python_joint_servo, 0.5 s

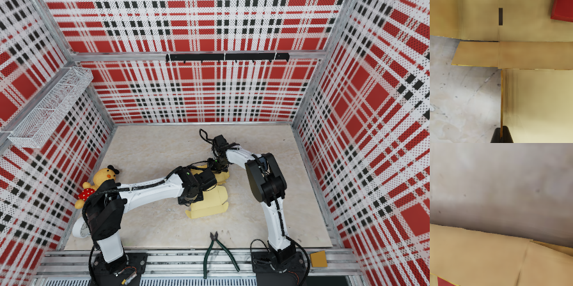R joints 26 125 89 -37 -20 22, 398 -45 17, 10 43 -90, 13 -90 -42, 0. L joints -56 105 78 -59 -18 -67, 236 46 71, 28 13 -95, 20 -98 -8, 2. Camera -120 -68 875, 64 0 -77, -1 -100 -1
right.servo_j([0.457, 2.182, 1.555, -0.649, -0.352, 0.389])
right.gripper.move(0.000)
left.servo_j([-0.980, 1.841, 1.357, -1.034, -0.312, -1.164])
left.gripper.move(0.002)

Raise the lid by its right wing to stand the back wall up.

right.servo_j([0.460, 2.199, 1.543, -0.670, -0.338, 0.389])
left.servo_j([-0.960, 1.834, 1.363, -1.018, -0.343, -1.161])
left.gripper.move(0.000)
